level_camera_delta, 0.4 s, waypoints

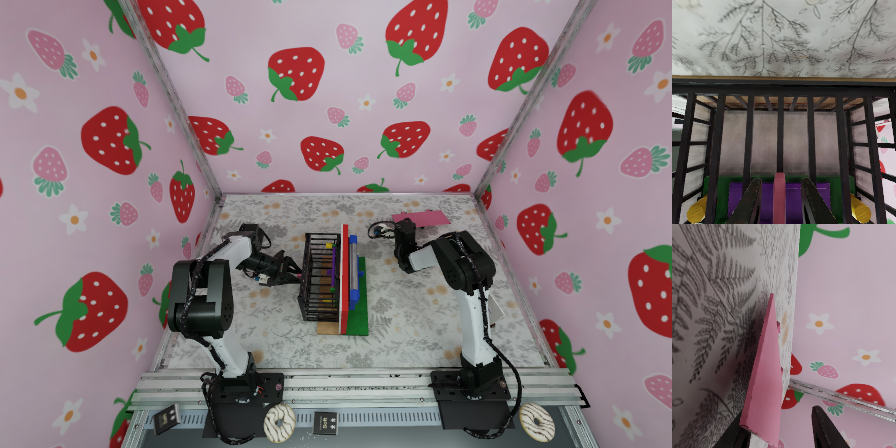R 279 831 662, 28 31 91, -1 -95 32, 40. L -113 770 403, 79 62 -2, 3 0 100, 26. Camera 878, 0 78 62, 100 0 0

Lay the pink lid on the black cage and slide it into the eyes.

R498508506499497498501 L482486498500499501501
